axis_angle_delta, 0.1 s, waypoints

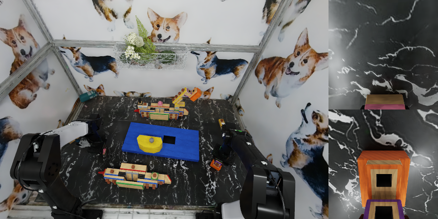R 248 -340 68, 1 1 -100, -56 -83 -1, 32. L 311 295 18, 0 0 -100, 100 -6 0, 31. Camera -49 -51 803, 65 0 -76, 2 -100 2

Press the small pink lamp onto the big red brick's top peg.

right position: -0.6 -0.1 -1.3; rotation: 0.03 0.97 -0.24 2.2; gripper: 0.0
left rotation: -0.73 -0.65 0.20 0.3; gripper: 0.0
